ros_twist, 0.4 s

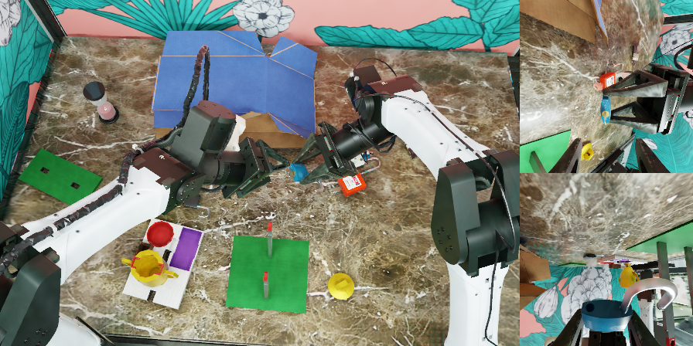R 355 -38 107, -30 75 -59, -93 -36 2, 37. L 332 16 150, 29 -71 -64, 23 -60 77, 51. Camera -3 3 873, 41 5 -91, 6 -100 -2

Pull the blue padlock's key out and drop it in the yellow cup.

right_twist: {linear: {x: 0.000, y: 0.000, z: 0.000}, angular: {x: 0.01, y: 0.01, z: 0.00}}
right_gripper: {position: 0.023}
left_twist: {linear: {x: 0.000, y: 0.000, z: 0.000}, angular: {x: 0.00, y: 0.00, z: 0.00}}
left_gripper: {position: 0.050}
